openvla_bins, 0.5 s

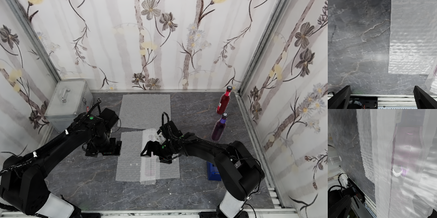R -62 224 863, -70 46 54, 71 43 55, 90. L -248 200 816, 0 63 77, 100 -2 2, 93. Camera 891, 1 -63 -78

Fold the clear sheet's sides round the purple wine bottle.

121 122 121 128 128 128 243 128 128 128 128 128 128 255
